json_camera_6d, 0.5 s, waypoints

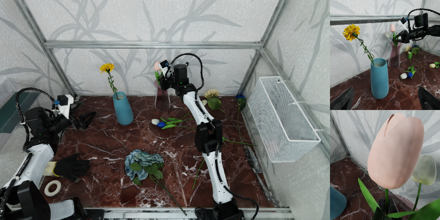R -32 -180 979, -66 -33 67, 72 -52 45, 3. L -344 -7 766, 64 -52 56, 76 49 -43, 94. Camera 885, 0 -64 -77
{"right": {"position": [-0.032, -0.180, 0.979], "rotation": [-0.202, -0.783, -0.589, 0.723, -0.525, 0.450], "gripper": 0.003}, "left": {"position": [-0.344, -0.007, 0.766], "rotation": [0.048, -0.701, -0.712, 0.763, 0.486, -0.427], "gripper": 0.094}}

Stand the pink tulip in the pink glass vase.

{"right": {"position": [-0.030, -0.176, 0.989], "rotation": [-0.203, -0.786, -0.584, 0.723, -0.523, 0.452], "gripper": 0.000}, "left": {"position": [-0.345, -0.007, 0.766], "rotation": [0.049, -0.701, -0.712, 0.763, 0.486, -0.426], "gripper": 0.095}}
